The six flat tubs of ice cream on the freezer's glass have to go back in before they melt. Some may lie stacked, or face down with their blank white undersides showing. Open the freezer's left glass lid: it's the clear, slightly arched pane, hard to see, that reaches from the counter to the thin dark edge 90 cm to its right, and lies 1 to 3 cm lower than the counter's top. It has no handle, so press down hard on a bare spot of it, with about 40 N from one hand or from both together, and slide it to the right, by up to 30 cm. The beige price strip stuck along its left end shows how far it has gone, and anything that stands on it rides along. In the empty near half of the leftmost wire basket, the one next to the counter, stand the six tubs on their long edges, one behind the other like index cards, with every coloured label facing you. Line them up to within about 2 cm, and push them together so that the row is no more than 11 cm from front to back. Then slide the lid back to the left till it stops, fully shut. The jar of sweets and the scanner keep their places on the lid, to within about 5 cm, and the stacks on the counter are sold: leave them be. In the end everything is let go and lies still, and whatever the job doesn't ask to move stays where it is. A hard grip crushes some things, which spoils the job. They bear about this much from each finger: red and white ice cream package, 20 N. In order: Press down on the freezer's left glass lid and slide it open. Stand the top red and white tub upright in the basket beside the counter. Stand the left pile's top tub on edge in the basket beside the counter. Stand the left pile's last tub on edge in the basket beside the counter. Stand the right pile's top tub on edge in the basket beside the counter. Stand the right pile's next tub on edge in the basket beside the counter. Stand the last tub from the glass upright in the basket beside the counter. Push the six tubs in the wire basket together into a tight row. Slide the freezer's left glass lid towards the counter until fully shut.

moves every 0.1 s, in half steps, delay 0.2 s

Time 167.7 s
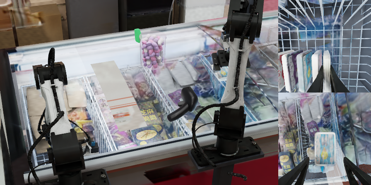C535 R576733614487588545597503522085 L440810550530594516532506406015

R496536492 L507500490
R496536492 L504500494
R497530490 L504500496
R497524488 L504500496
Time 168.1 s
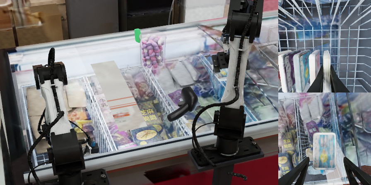C535 R576736615487588546598503522085 L441810549531594514533503405015

R497520486 L502500498
R495520486 L502498498
R495520486
R495520486
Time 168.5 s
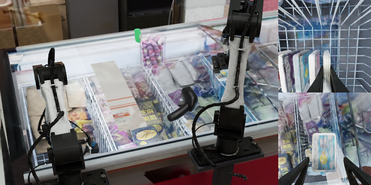C535 R576737615487588546598503522085 L441810549531594514533503405015

R497516488
R498508494
hold
hold
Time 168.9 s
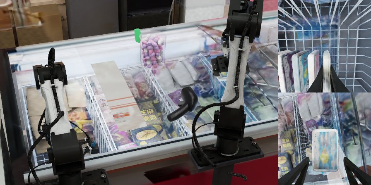C535 R576739614487588545598504521085 L441810548531594513533503405015

hold
hold
hold
hold
